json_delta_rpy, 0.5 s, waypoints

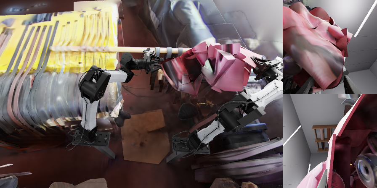R 343 -513 362, 89 46 -6, -7 0 -100, 8. L 369 -87 270, -2 -98 18, 1 18 98, 51. Camera -194 -11 890, 50 3 -86, 7 -100 1

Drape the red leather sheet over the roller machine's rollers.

{"right": {"position": {"x": -1.5, "y": 10.7, "z": -5.3}, "rotation": {"roll": 3.8, "pitch": 1.1, "yaw": 0.4}, "grip": 0.22}, "left": {"position": {"x": 0.0, "y": 0.0, "z": 0.7}, "rotation": {"roll": 0.3, "pitch": 0.0, "yaw": 0.0}, "grip": 0.55}}
